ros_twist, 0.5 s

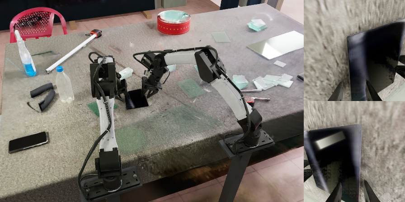R 448 19 20, 8 42 -91, -10 -90 -42, 30. L 462 124 20, -4 -44 -90, -19 -88 44, 31. Camera -571 351 891, 72 -26 -65, -34 -94 0

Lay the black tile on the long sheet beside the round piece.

right_twist: {linear: {x: -0.009, y: 0.023, z: -0.002}, angular: {x: 0.00, y: -0.02, z: 0.04}}
right_gripper: {position: 0.030}
left_twist: {linear: {x: -0.008, y: -0.030, z: 0.000}, angular: {x: -0.01, y: -0.01, z: -0.07}}
left_gripper: {position: 0.030}
